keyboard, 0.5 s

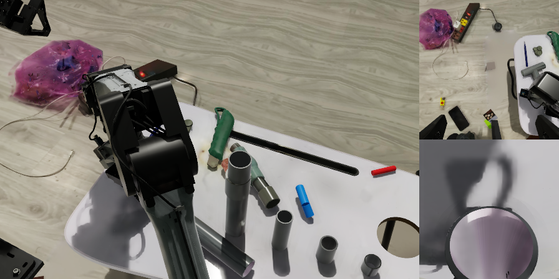R -113 801 568, 23 95 -20, 64 1 77, 34. L -313 509 712, 25 87 44, 88 -2 -47, 95. Camera 817, 0 75 66, 100 0 0

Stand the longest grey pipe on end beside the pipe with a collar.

R> d6 r83 s2 i10 e9 j10 x34
